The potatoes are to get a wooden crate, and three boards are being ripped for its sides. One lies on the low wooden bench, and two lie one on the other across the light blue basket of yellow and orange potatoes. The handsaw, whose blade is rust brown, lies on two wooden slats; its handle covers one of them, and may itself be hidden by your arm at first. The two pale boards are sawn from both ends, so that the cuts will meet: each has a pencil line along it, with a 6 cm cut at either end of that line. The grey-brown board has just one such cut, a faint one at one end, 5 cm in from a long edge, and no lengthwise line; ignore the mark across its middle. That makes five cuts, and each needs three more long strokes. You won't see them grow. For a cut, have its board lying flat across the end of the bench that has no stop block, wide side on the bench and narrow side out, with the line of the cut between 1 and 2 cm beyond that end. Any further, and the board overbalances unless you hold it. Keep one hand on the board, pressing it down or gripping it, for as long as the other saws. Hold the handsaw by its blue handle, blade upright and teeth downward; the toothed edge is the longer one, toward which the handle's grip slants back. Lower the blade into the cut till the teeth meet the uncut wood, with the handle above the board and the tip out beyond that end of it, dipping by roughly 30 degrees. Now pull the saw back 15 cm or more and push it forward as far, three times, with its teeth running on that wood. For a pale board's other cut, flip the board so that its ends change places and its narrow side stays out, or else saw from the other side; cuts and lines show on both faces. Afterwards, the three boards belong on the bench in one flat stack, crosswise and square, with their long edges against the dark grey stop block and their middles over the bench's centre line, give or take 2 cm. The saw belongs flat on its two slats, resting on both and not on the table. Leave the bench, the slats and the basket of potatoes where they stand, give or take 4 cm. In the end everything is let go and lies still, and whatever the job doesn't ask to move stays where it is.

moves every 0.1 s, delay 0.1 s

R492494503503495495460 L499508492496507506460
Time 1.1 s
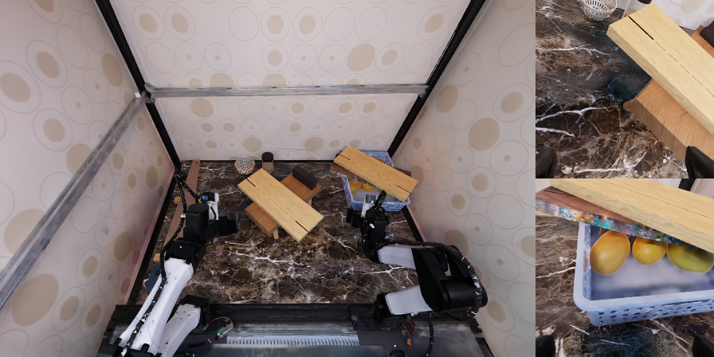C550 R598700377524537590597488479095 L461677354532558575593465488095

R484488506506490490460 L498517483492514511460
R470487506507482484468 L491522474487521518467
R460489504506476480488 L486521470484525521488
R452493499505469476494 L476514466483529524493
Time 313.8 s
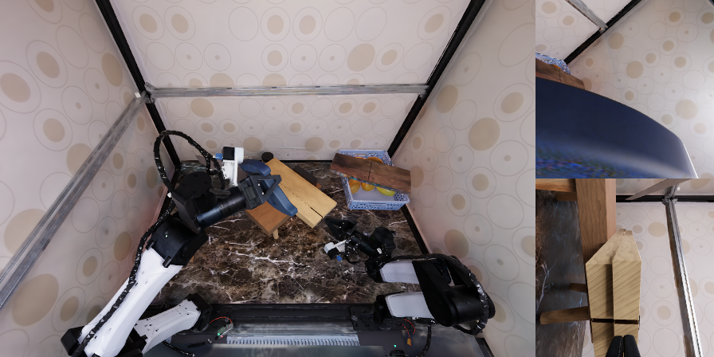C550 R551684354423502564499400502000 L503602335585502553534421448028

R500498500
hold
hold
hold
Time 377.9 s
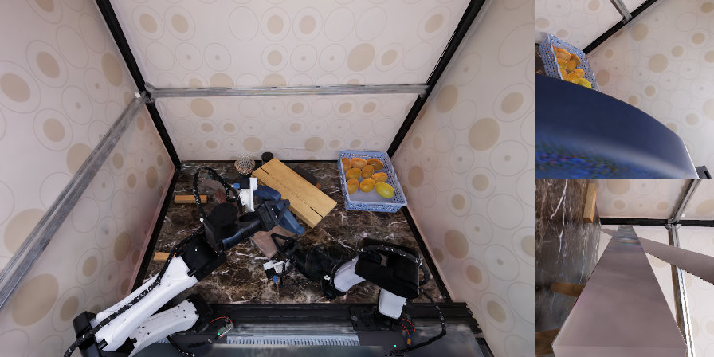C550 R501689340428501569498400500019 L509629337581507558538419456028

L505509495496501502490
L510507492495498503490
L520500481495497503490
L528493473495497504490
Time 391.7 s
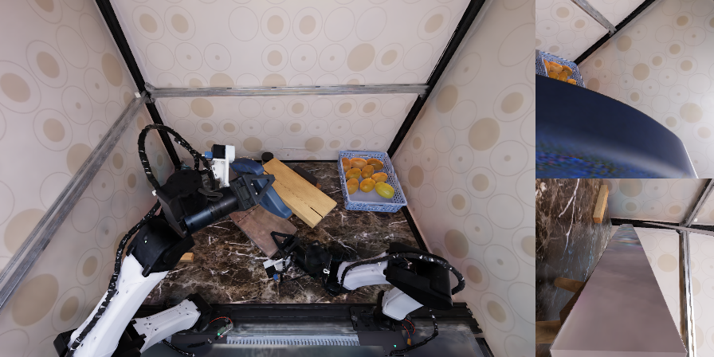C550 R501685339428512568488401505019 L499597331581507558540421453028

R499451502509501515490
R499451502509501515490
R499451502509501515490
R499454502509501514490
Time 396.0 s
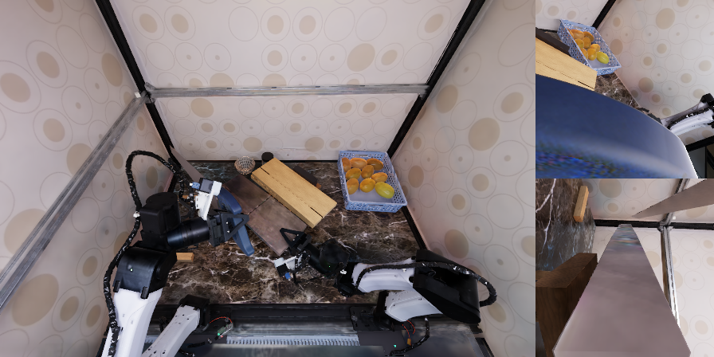C550 R514676338426504567496400502019 L482628321585529543551438440028

R555494496498492504490 L488548486510512507490
R553490503500492506490 L489542486512511505490
R547497514500494504490 L491537487513511504490
R542505520499496501490 L492533488513510502490
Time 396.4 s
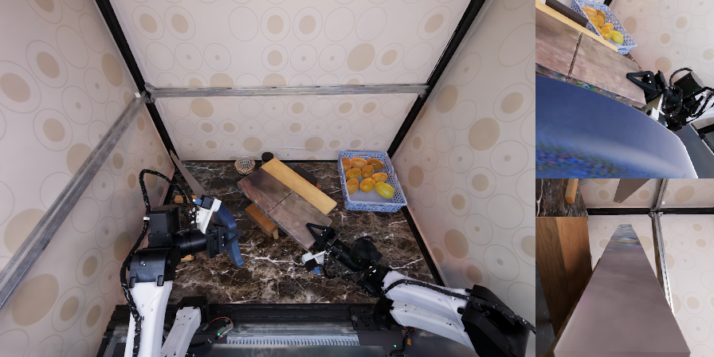C550 R536670343427497568504400499019 L476647321584536541554444437028

R533511519497497500490 L494528489514510501490
R526512515497497500490 L495526490513510499490
R516508509499497501490 L496523491512509499490
R510502504502496502490 L496522493511509498490
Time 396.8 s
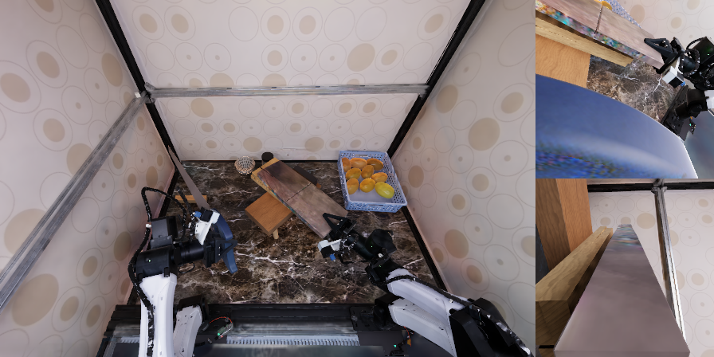C550 R548674352430501571502400504019 L472659320583538541555453431028

R506499501503496502490 L496522494510508497490
R505499501504496502490 L495521494509508497490
R505505502501498502490 L494522493507508498490
R505512503498500501490 L493522492506509499490
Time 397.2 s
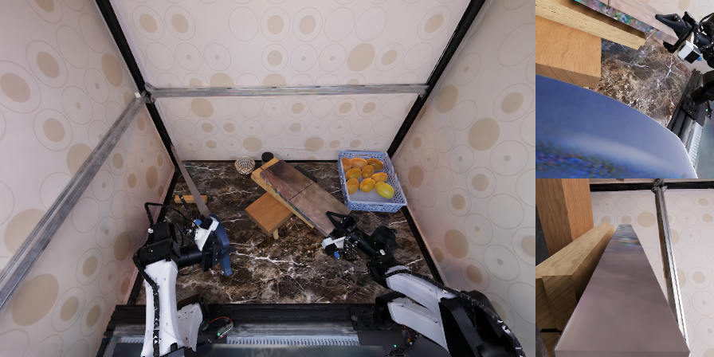C550 R550674354428499570503400501019 L467671321583540538554458427028

R504511501 L489528490501512503490
R503508499 L485534488495515506490
R502505498 L478534487486516507490
R502503498 L473531486479517506490
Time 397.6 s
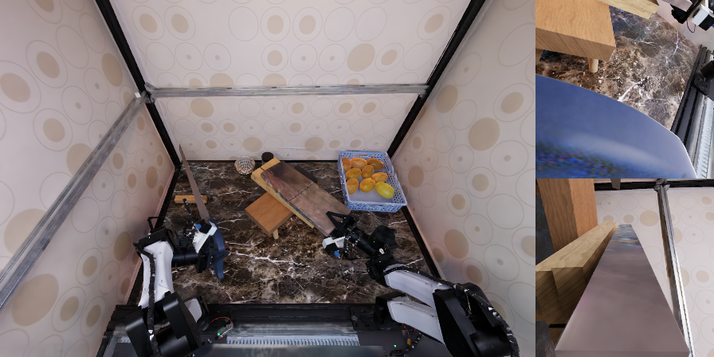C550 R551676355429500570503400503019 L460685322583550526549459423028

R502504498 L473520485478515508490
R502504499 L475509484479513510490
R502504499 L479499480481511513490
R501503500 L482494478481510514490
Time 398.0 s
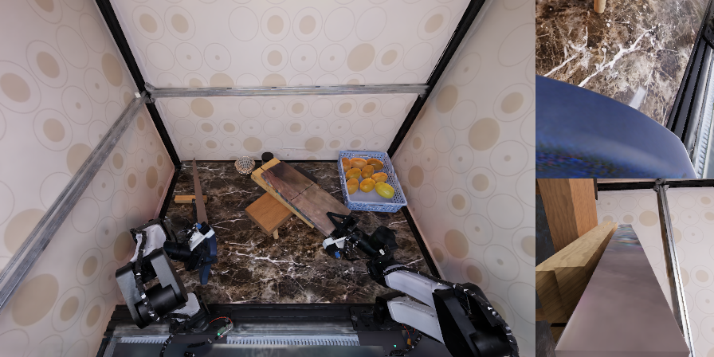C550 R551676354429500570503400503019 L448696321573568504546455423028

L482493474481510514490
L482494471480509514490
L480495468480510513490
L478496466481510511490
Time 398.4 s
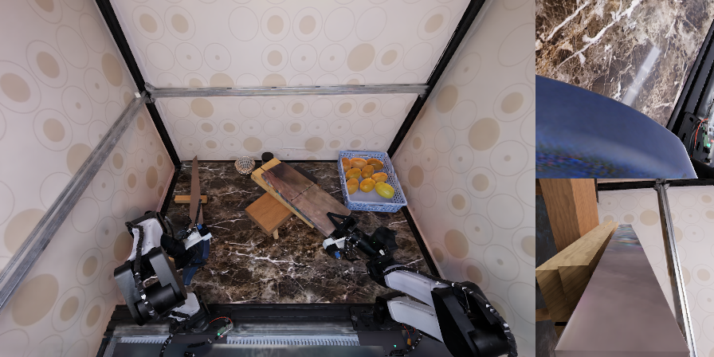C550 R551677354429500570504400504019 L438698319554584492548462421028

L475495469484510510490
L473494472488510509490
L473494475490508509490
L475494479491508508490
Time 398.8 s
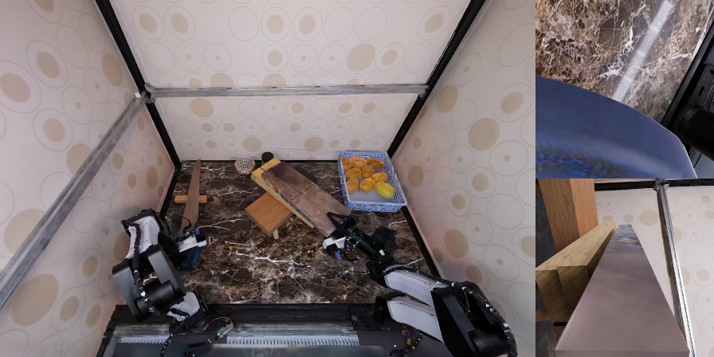C550 R551677354429500570504400504019 L426701315535592483546467417028

L478495482493508507490
L480495485494507506490
L483496485495505504490
L485496486495504503490
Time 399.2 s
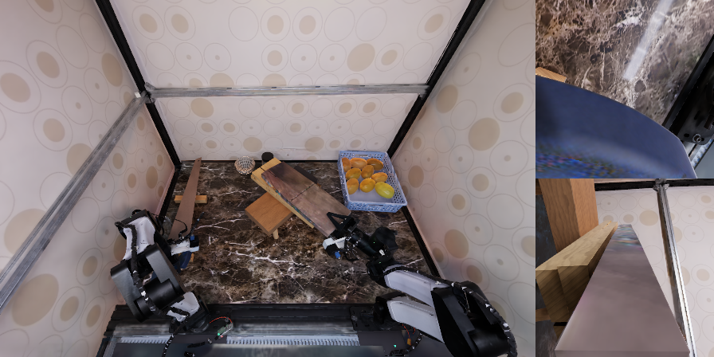C550 R551677354429500570504400504019 L415703314518596481541475413028

L493494486494501500490
L501494485494499497490
L509492485493497494490
L513492485493496492490
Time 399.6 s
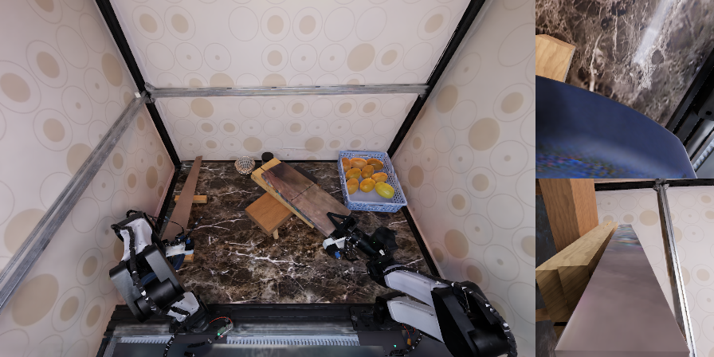C550 R551677354429500570504400504019 L409704314509598482539479410028

L516491485493495491490
L517491485493495491490
L517491485493494491490
L517491485493494491490
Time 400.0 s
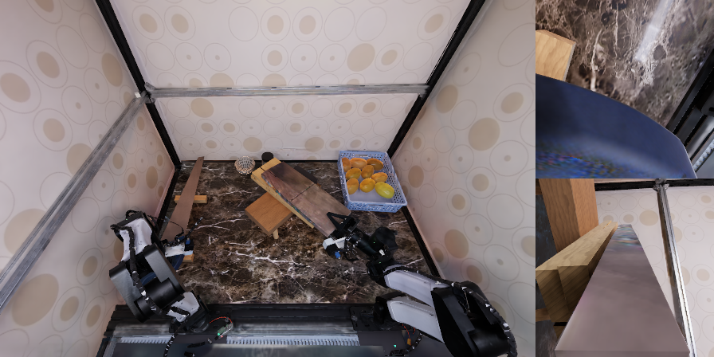C550 R551677354429500570504400504019 L409704314509598481538479410028

L517491485493494491490
L517493486493495491490
L516494487494497492490
L514496489495498493490
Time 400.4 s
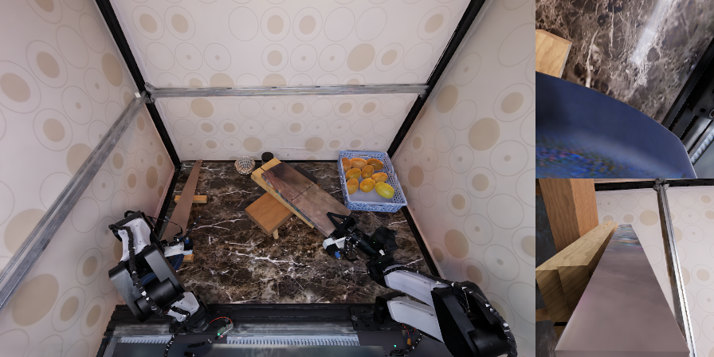C550 R551677354429500570504400504019 L410703313513597480541476412028

L511496490496499495490
L508497491496500496490
L505498491496501498490
L503498491496501499490
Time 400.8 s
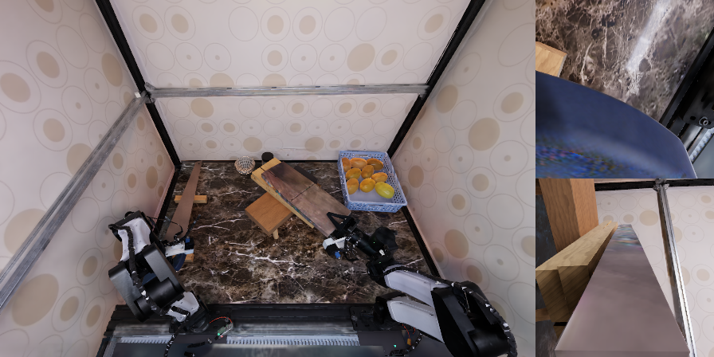C550 R551677354429500570504400504019 L412702313517596480541475413028

L502499492496501499490
L502499492496501500490
L502499492496501500490
L502500492496501500490
L502500492496501500490
L502500493496501500490
L502500493497501499490
L502500493497501499490
L502500494497501499490
L502500494497501499490
L502500494497501499490
L502500495
